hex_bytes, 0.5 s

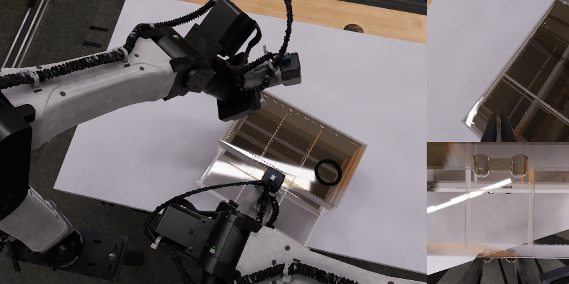R 59 650 82, 22 91 36, 85 0 -52, 36. L 83 591 288, 62 78 7, 10 1 -100, 6. Camera 709, 0 94 34, 100 0 0

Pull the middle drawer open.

7558057C38017F780BA50800801800800800800EF2
